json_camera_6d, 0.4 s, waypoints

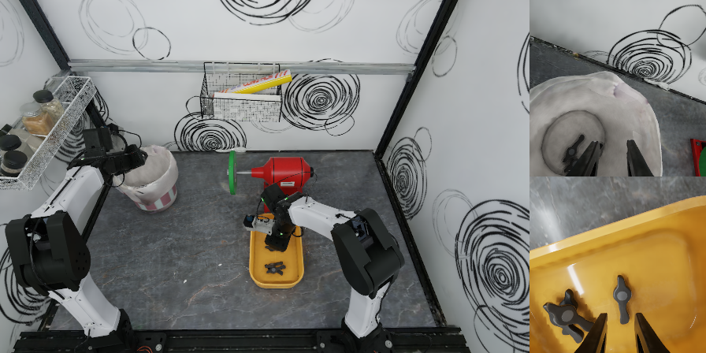R 29 214 902, -21 59 78, 31 -72 62, 26. L -406 -65 912, 13 -20 97, 91 -37 -20, 26. Camera 883, 1 -64 -76
{"right": {"position": [0.029, 0.214, 0.902], "rotation": [-0.927, -0.373, 0.034, 0.313, -0.720, 0.620], "gripper": 0.026}, "left": {"position": [-0.406, -0.065, 0.912], "rotation": [-0.399, -0.907, -0.137, 0.908, -0.370, -0.198], "gripper": 0.026}}

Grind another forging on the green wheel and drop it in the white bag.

{"right": {"position": [0.044, 0.212, 0.889], "rotation": [-0.927, -0.373, 0.028, 0.311, -0.725, 0.615], "gripper": 0.026}, "left": {"position": [-0.406, -0.065, 0.912], "rotation": [-0.399, -0.907, -0.137, 0.908, -0.370, -0.197], "gripper": 0.027}}
